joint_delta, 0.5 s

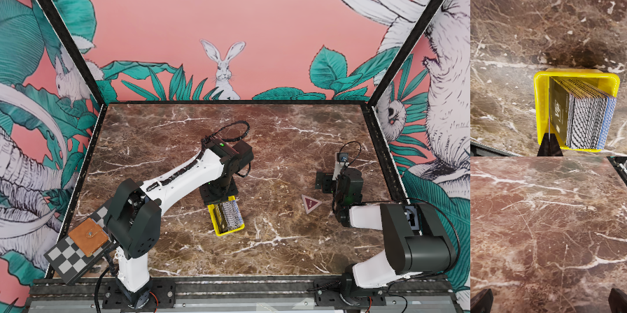R joints 1 91 23 38 9 -3, 379 -325 49, 86 -14 -50, -9 -99 11, 95. L joints -43 108 90 -78 -4 -62, 248 87 106, -4 12 -99, 31 -94 -13, 0. Camera -93 42 893, 54 -2 -84, -1 -100 1

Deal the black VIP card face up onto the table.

L501506510482502506500
